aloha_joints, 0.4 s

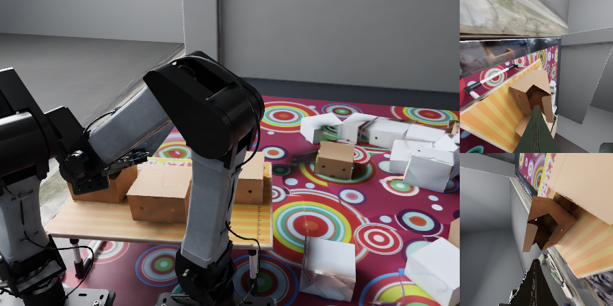R joints 64 81 42 -1 39 113, 250 138 143, 82 28 -50, -45 -23 -86, 0. L joints 48 66 33 -18 47 -43, 272 267 133, 83 -16 -53, 50 -19 85, 0. Camera -430 -195 579, 86 5 -50, 6 -100 0
[0.842, 1.156, 0.579, -0.308, 0.819, -0.753, 0.00, 1.125, 1.412, 0.730, -0.012, 0.672, 1.979, 0.00]

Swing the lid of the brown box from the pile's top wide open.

[0.752, 1.212, 0.348, 0.057, 0.868, -0.915, 0.00, 1.121, 1.633, 0.643, 0.275, 0.773, 2.028, 0.00]
